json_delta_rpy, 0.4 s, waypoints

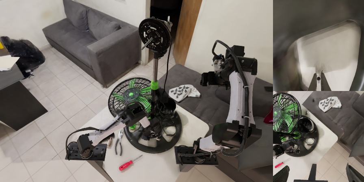R 275 -351 631, 47 2 -88, 2 -100 -1, 92. L 220 -49 19, -4 -11 -99, -97 26 1, 5. Camera -247 -6 1200, 63 5 -78, 4 -100 -3

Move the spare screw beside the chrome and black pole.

{"right": {"position": {"x": 0.1, "y": 0.1, "z": 0.2}}, "left": {"position": {"x": -0.4, "y": 2.4, "z": -1.0}, "rotation": {"roll": 0.1, "pitch": 0.1, "yaw": 0.1}, "grip": 0.02}}
